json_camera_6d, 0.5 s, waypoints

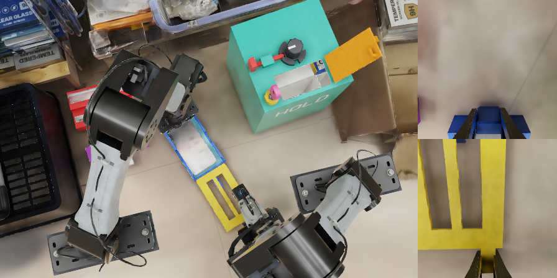R 110 199 1124, -12 -3 99, 85 -52 8, 14. L -83 -54 1162, -3 12 99, 84 -54 9, 28. Camera 1157, 0 -17 -99
{"right": {"position": [0.110, 0.199, 1.124], "rotation": [-0.515, -0.852, -0.088, 0.849, -0.522, 0.085], "gripper": 0.014}, "left": {"position": [-0.083, -0.054, 1.162], "rotation": [-0.544, -0.835, 0.083, 0.838, -0.538, 0.090], "gripper": 0.028}}

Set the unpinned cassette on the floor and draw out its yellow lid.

{"right": {"position": [0.119, 0.209, 1.121], "rotation": [-0.487, -0.872, -0.055, 0.868, -0.490, 0.076], "gripper": 0.009}, "left": {"position": [-0.083, -0.054, 1.162], "rotation": [-0.546, -0.834, 0.082, 0.837, -0.539, 0.090], "gripper": 0.000}}
